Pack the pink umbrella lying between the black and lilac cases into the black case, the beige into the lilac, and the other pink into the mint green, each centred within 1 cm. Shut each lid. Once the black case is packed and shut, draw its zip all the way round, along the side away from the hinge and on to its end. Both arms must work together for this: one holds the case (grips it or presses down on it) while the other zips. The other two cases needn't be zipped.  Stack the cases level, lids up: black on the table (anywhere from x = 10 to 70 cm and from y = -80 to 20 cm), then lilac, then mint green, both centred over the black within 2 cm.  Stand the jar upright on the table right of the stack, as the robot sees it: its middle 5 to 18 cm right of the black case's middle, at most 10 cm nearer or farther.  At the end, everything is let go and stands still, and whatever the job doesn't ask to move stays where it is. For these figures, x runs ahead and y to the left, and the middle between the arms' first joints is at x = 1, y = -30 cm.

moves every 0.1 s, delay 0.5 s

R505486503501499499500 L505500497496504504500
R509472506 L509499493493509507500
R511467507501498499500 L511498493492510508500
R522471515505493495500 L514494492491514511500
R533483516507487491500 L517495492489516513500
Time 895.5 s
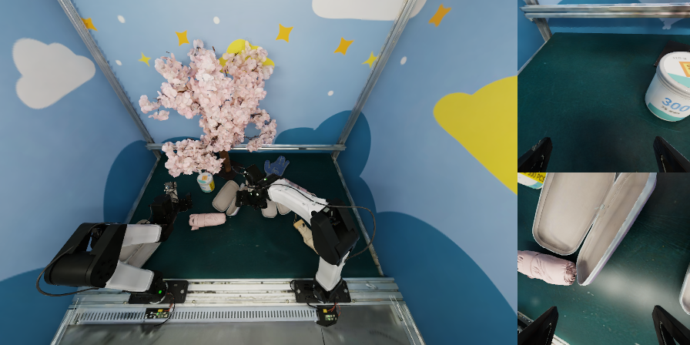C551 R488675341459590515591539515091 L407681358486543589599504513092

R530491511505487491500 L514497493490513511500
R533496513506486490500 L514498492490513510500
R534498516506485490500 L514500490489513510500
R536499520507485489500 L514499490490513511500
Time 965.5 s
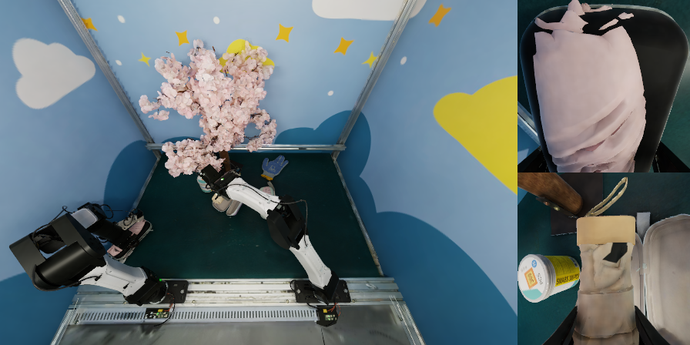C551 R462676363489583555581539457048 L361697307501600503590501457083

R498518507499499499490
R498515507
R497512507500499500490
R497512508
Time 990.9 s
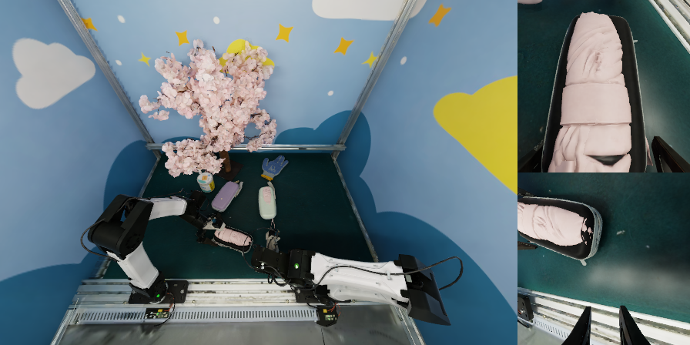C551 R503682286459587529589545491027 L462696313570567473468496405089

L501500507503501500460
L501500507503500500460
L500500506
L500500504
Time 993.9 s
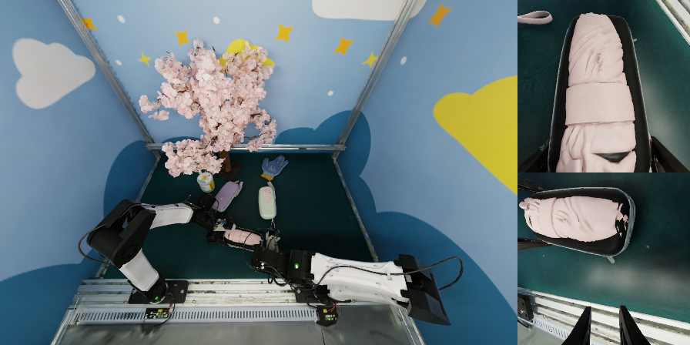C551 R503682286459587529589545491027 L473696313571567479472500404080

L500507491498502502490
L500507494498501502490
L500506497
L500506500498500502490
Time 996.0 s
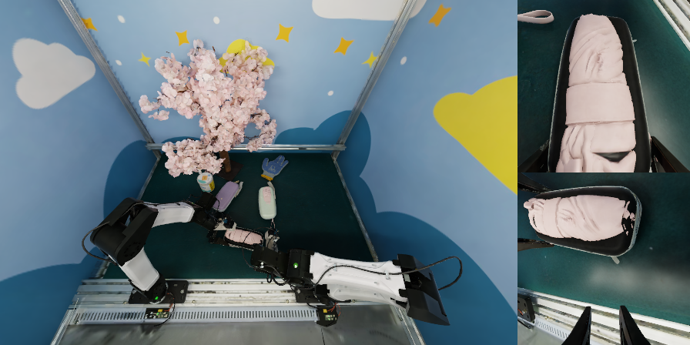C551 R502682287459586530589545490027 L474696313572566478474496404080

R497511504 L499506499
R497509503 L499506499
R498509504 L499506499
R498511505 L498506499
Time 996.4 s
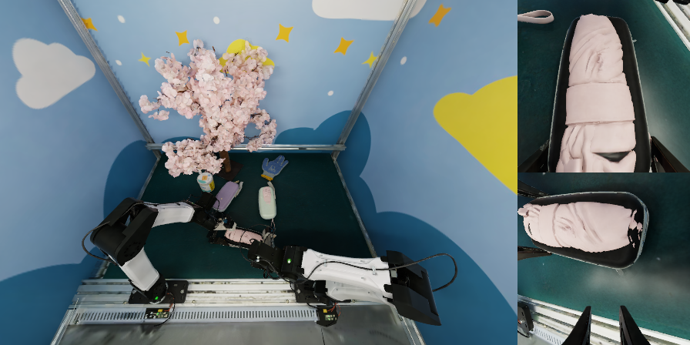C551 R500686290460587529589545489027 L474696313572566478474496404080

R498512505 L498506499
R499511504 L498506499
R500509502 L498506499
R502507501 L498506499
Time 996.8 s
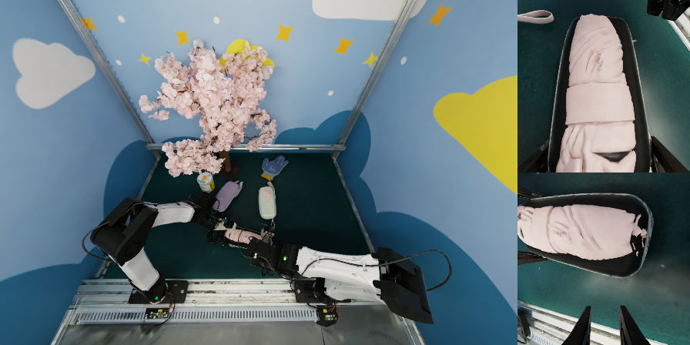C551 R499688291460587528589544489027 L474696313572566478474496404080

R503507499 L498506499
R504507499498499498500 L498506499
R504507499498499498500 L498506499
R504507499498499498500 L498506499
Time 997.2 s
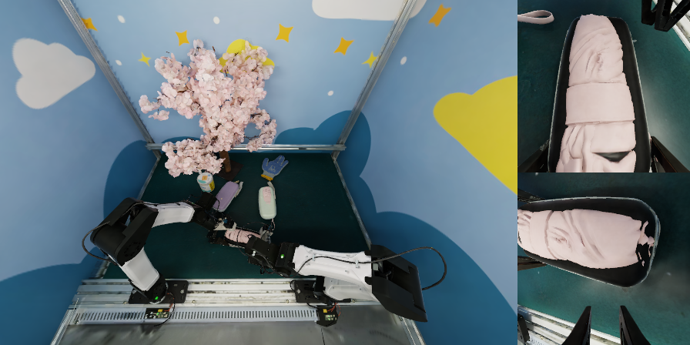C551 R498689293460587529589544489027 L474696313572566478473496404080

R503506498 L498506499
R502504498 L498506499
R502502499 L498506499
L498506499
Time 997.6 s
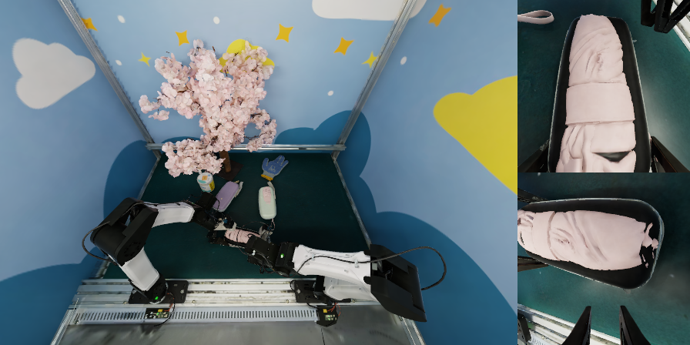C551 R497689293460587528589545489027 L474696313572566478473496404080

R501504501500501498500 L498506499
R501507502500501496500 L498506499
R501508502499501496500 L498506499
R499506503500501496500 L498506499
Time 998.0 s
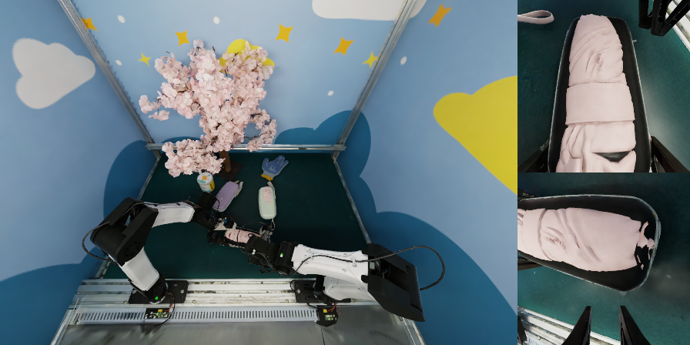C551 R498691293461588527589543489027 L474696313572566478473496404080

R496502505 L498506499
R495501506501501498500 L498506499
R493499507501501499500 L498506499
R492498508501501499500 L498506499
R492498507501500499500 L498506499
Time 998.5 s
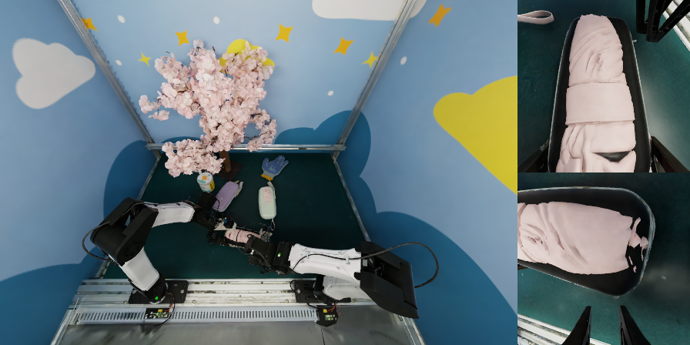C551 R499694292464590525591539489027 L474696313572566478473496404080

R492498506501500499500 L498506499
R492499506501500499500 L498506499
R492500506501500498500 L498506499
R493498506 L498506499
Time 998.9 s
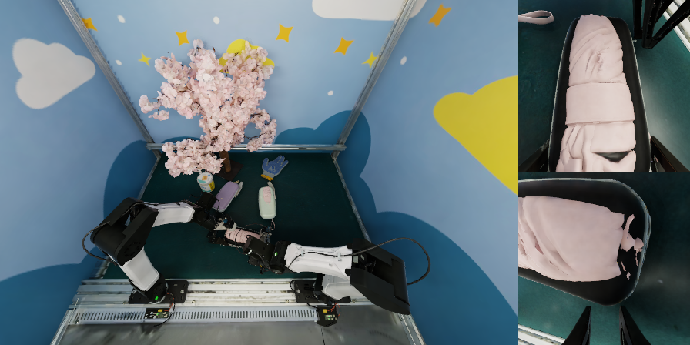C551 R500697292468592523593535488027 L474696313572566478473496404080

R494495505 L498506499
R496495504 L498506499
R496495504 L498506499
R496495504 L498506499
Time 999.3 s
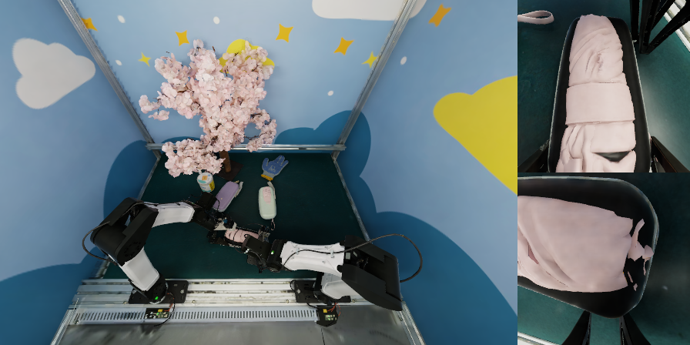C551 R499699293471593523594532488027 L474696313572566478473496404080

R497496504 L498506499
R500498503 L498506499
R502500501 L498506499
R502501500 L498506499
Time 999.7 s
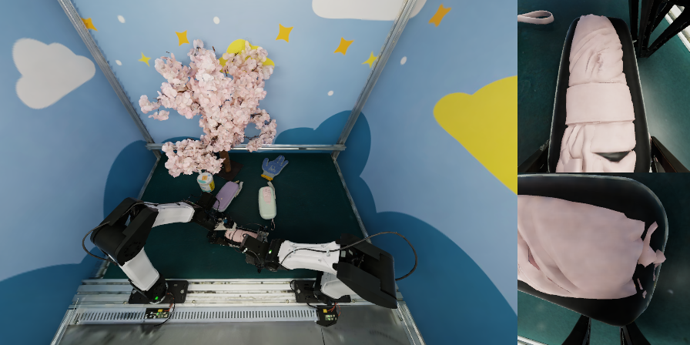C551 R498699293471593522594532489027 L474696313572566478473496404080

L498506499
L498506499
L498506499
L498506499
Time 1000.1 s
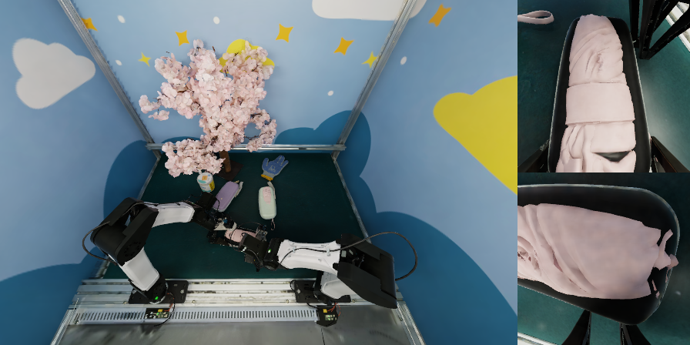C551 R497698294470593523594533489027 L474696313572566478473496404080

R499499500500500501495 L498506499
R500499500500500501495 L498506499
R500499500500500501495 L498506499
R500500500500500501495 L498506499
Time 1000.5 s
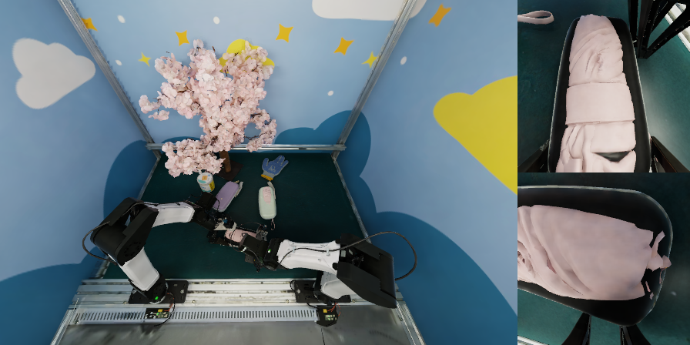C551 R497698294472593524594532488027 L474696313572566478473496404080

R500500500500500501495 L498506499
R500499500500500501495 L498506499
R500500500500500501495 L498506499
R500500500500500501495 L498506499
R500500500500500501495 L498506499
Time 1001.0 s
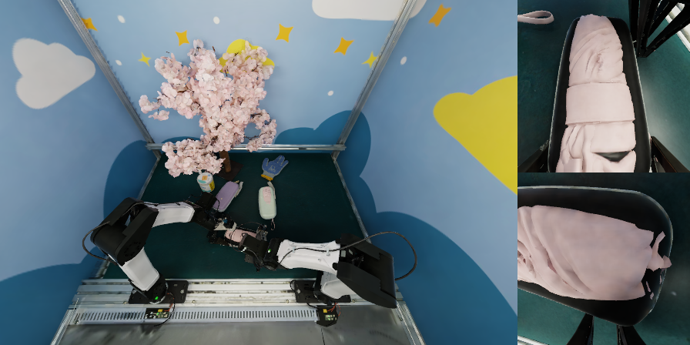C551 R497698294472593524594532488021 L474696313572566478473496404080

R500500500500500501495 L498506499
R499499500500500501495 L498506499
R499499500500500501495 L498506499
R499499500500500500495 L498506499
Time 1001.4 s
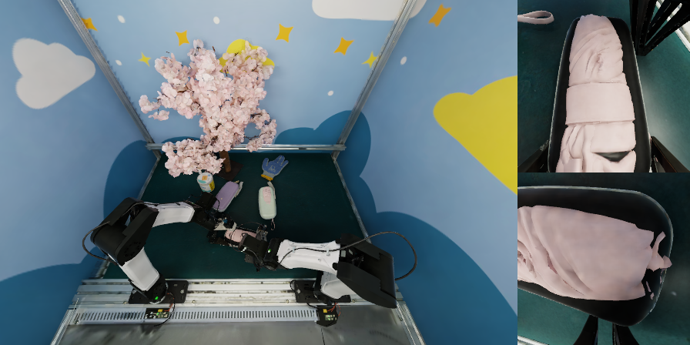C551 R497698294472593524594532488013 L474696313572566478473496404080

R499499500500500500509 L498506499
L498506499
L498506499
L498506499
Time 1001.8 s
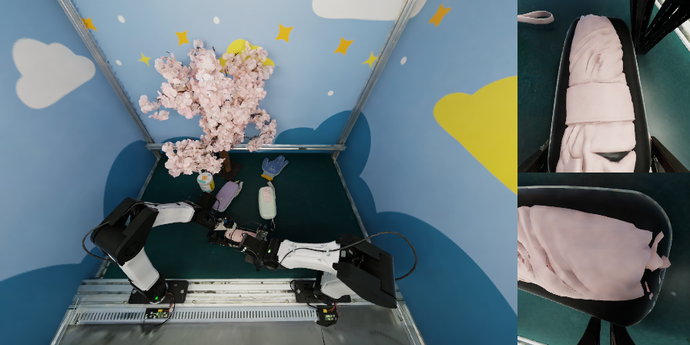C551 R497698294472593524594532488010 L474696313572566478473496404080

L498506499
L498506499
L498506499
L498506499
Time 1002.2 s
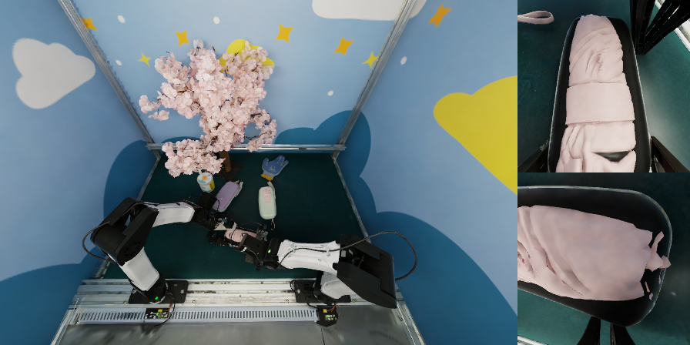C551 R497698294472593524594532489010 L474696313572566478473496404080

R505499500502495499500 L498506499
R510499500504490498500 L498506499
R515499500506484496500 L498506499
R517500501508481495500 L498506499
R515500503509478493500 L497506499
R513500504510476492500 L497505499
R511500504510474492500 L497505498
R510500504510472492500 L497505498
R509500504509471494500 L497505498
R507500504507470495500 L497505499
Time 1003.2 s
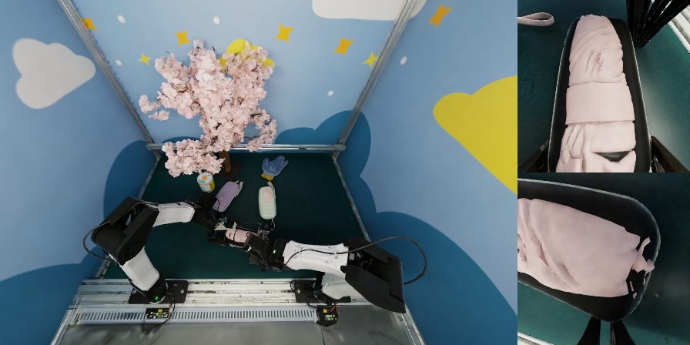C551 R501698294471593524595530502010 L474696313573565477473497404080

R506501504506469496500 L497505499
R504501504505468497500 L497505498
R504501505506468498500 L497505498
R504500505506468498500 L497505498
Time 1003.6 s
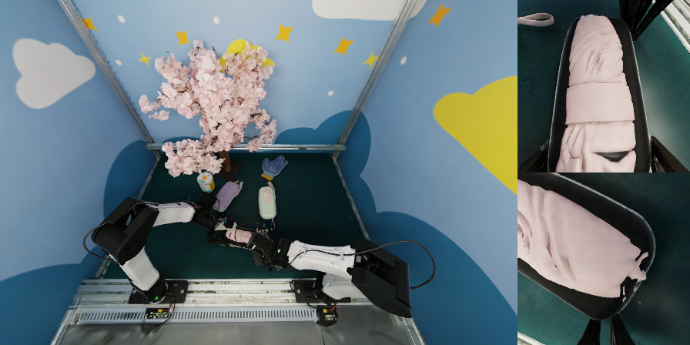C551 R505698295471593525594523525010 L474696313573565477473497404080

R504500506507469499500 L497505498
R503500506507469500500 L497505498
R502500506506469502500 L497505498
R502500507506470502500 L497505498
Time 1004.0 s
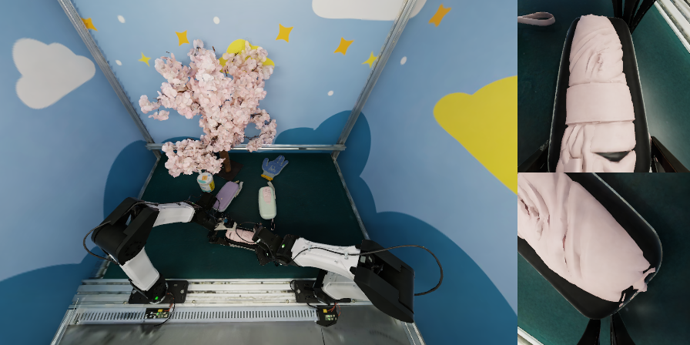C551 R507698297468593520585518550010 L474696313573565478474496404080

R501501507505474504500 L497505497501502502490
R500501508504477504500 L496505496500502503490
R499501509502481505500 L496505496500502503490
R498501509501483506500 L496505496500501503490
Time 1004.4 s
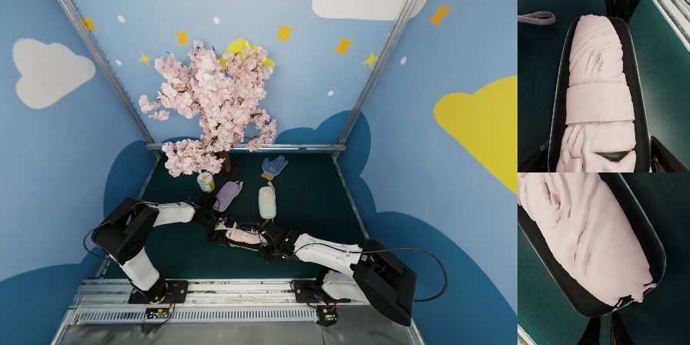C551 R509697299464592515569515571010 L474696313573565478474496403080

R497501510500485507500 L496505496
R497500511501486507500 L496505496
R497499512501487508500 L496505496
R498499514503487508500 L496505495
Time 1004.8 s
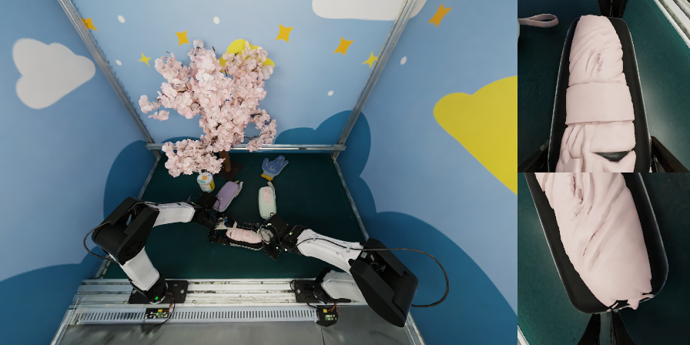C551 R510697301458590509551515585010 L475696314573565479474497403080

R497499514505488506500 L496505496
R497499515507489504500 L496505496
R497499513509489502500 L496505495
R497500512509489502500 L496505495
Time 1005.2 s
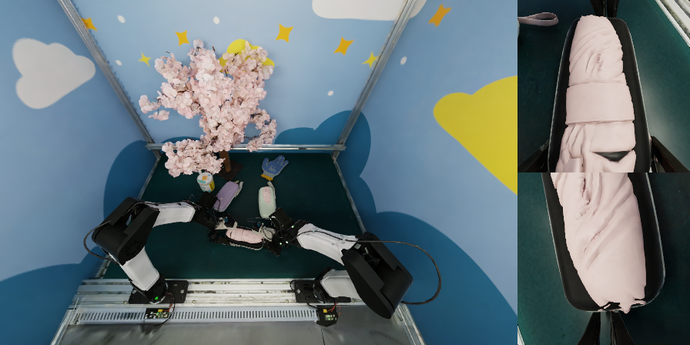C551 R511697303452588501538520590010 L475696314573565479474497403080

R496500511510488502500 L496505495
R496500511510488502500 L496505495
R496500510511485502500 L496505496
R495500511512483502500 L496505495
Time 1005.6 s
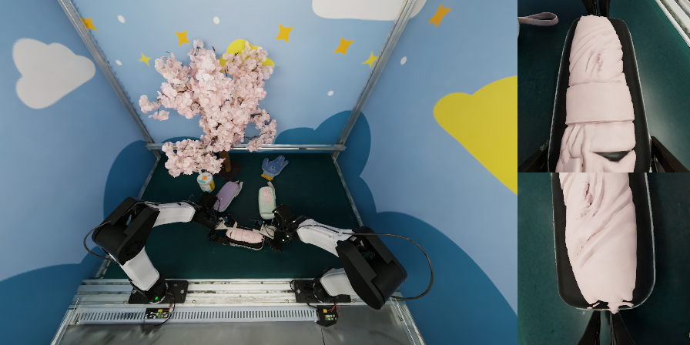C551 R511697305448585498528520594010 L475696314573565479474497403080

R494500513514480502500 L496505495
R493500514516477502500 L496505496
R493499516518475502500 L496505496
R491499517520474502500 L496505496
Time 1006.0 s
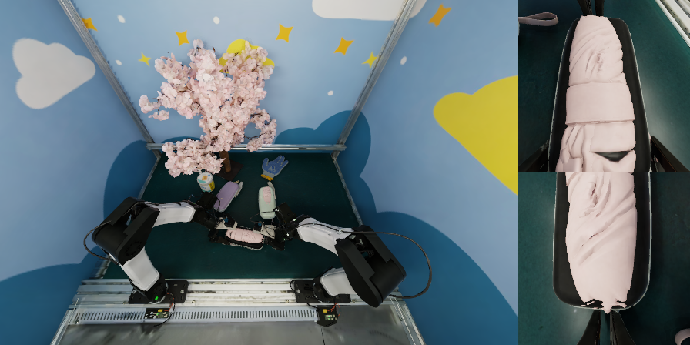C551 R512697307448585499519513597010 L475696314573565479474497403080

R490499518521474503500 L496505495
R488498520521474503500 L496505495
R487498522522473504500 L496505495
R485498523522472504500 L496505495
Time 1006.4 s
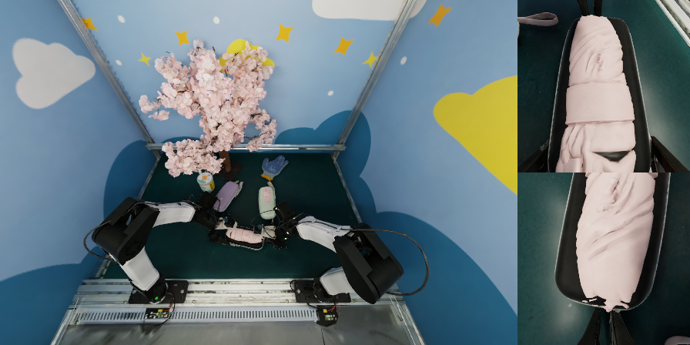C551 R512698308448586497502505600010 L475696314573565479474497403080

R484498525523472505500 L496505495
R482497526524472506500 L496505495
R480497527525472506500 L496505495
R478497528525473507500 L496505495
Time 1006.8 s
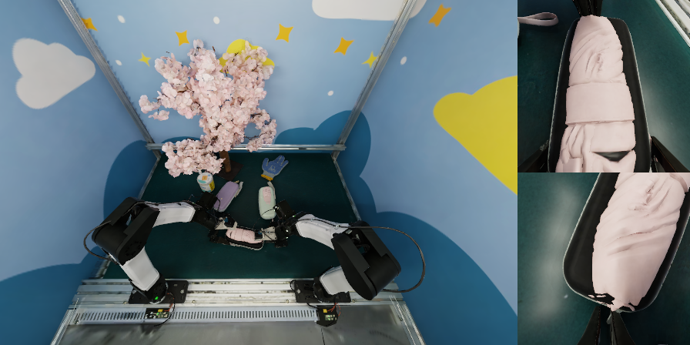C551 R513698308450586496480494598010 L475696314573565479475497403080

R476494526524472508500 L496505495
R475492522522472509500 L496505495
R473493516518471508495 L496505495
R478499504512472504495 L496505495
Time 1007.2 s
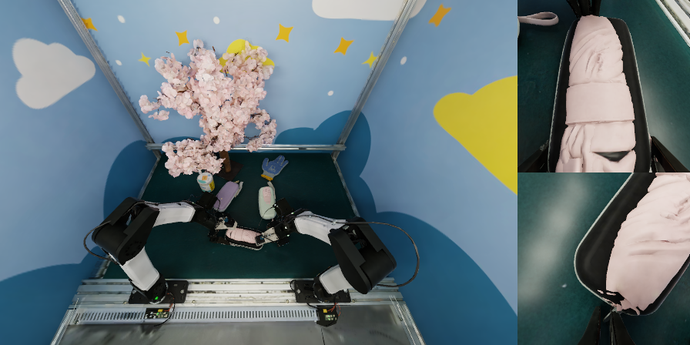C551 R513699310452587494458483589009 L475696314573565479475497403080

R480504498506475501500 L496505495
R481505496503478500500 L496505495
R480505495499483500500 L496505495
R480506493495487499500 L496505495
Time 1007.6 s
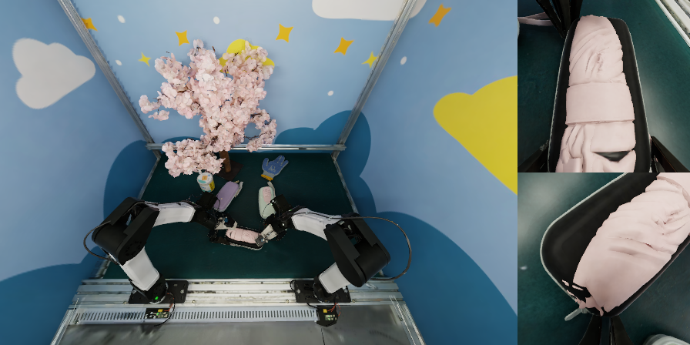C551 R509697318449586503439462569005 L475696314573565479474497403080

R481507491492491498500 L496505496
R482508490491492498500 L496505496
R484508489490493498500 L496505495
R487509488490494498500 L496505495
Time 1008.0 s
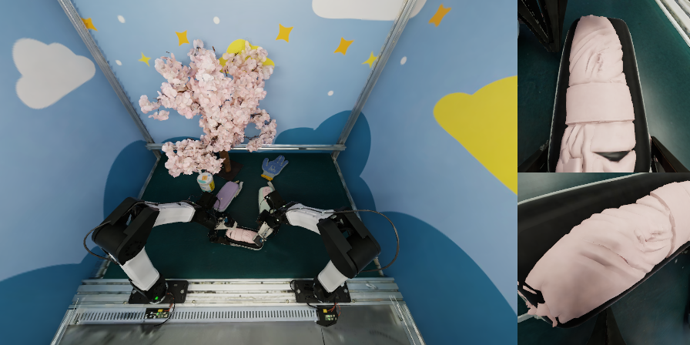C551 R503696323448585503426453548000 L475696314573565479474497403080

R489509487490495498500 L496505495
R494508485491496498500 L496505496
R494508485491496499500 L496505496
R494508486491496499500 L496505496
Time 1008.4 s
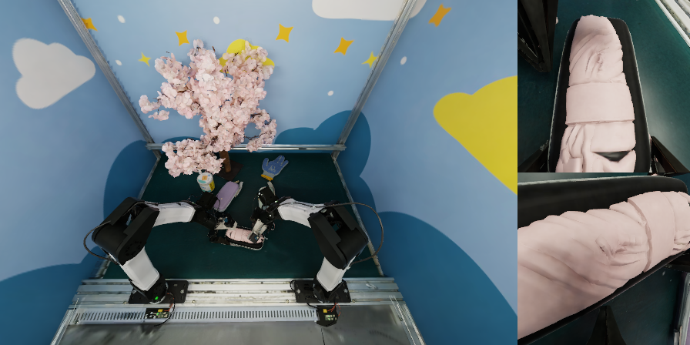C551 R496696325448586499422453541000 L475696314573565479474497403080

R492509487491496499500 L496505495
R491508487491496498500 L496505496
R493508486492496498500 L496505495
R496508486492497499500 L496505496
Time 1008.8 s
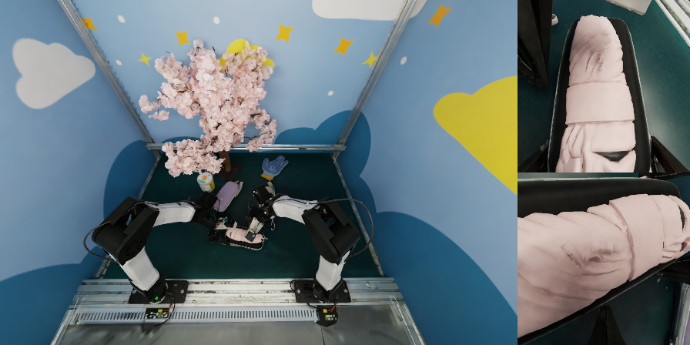C551 R492696326449586497420454539000 L475696314573565479474497403080

R499509485492498499500 L496505496
R501510486492498499500 L496505496
R501510486492498499500 L496505496
R501510486492498499500 L496505495
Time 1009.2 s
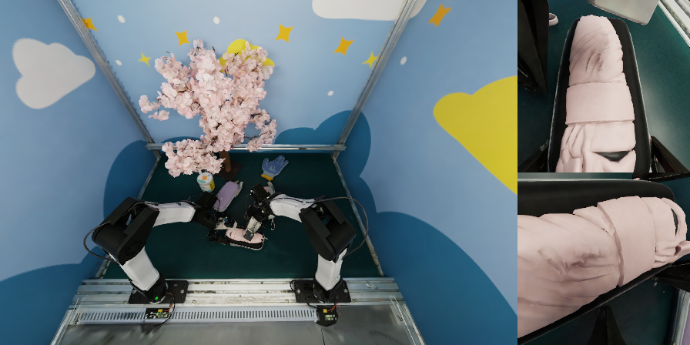C551 R490696327450586495419455538000 L475696314573565479474497403080

R501508487493498499500 L496505496
R500504491495499499500 L496505496
R499501494497499500500 L496505496
R500501494 L496505496
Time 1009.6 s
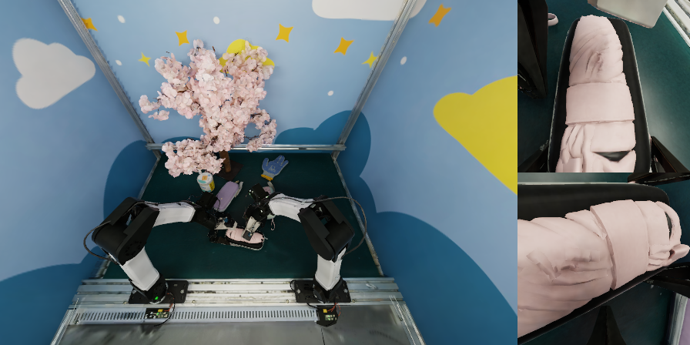C551 R489696326450586494419455538000 L475696314573565479474497403080

R500501494 L496505496
R500501494 L496505496
R500501495 L496505496
R500501495 L496505496
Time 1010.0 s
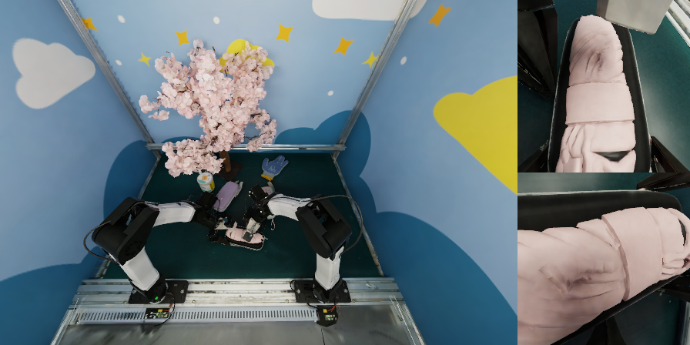C551 R489698325451586490418458539000 L475696314573565479474498404080

R500501495 L496505496
R500501495 L496505496
R500501495 L496505496
R500501496 L496505496
R500501496 L496505496
R500501496 L496505496
R502486497502501502507 L496505496
R505472498505502505507 L496505496
R508472499505503505527 L496505496
R510475502504503504525 L496505497499499503490
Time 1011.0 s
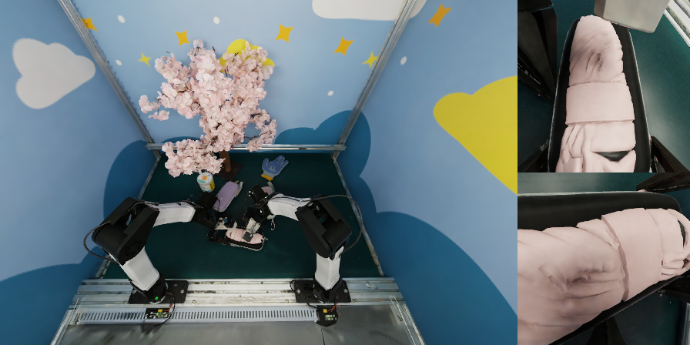C551 R489698324451586490418458539000 L475696314573565478473498404080

R512484506503504502512 L495505499499498503490
R515492507502505499500 L495505499499498503490
R516493509503505499500 L495505500499498503490
R517492510504505498500 L495505500499498503490
R515492511505505499500 L495505500499498503490
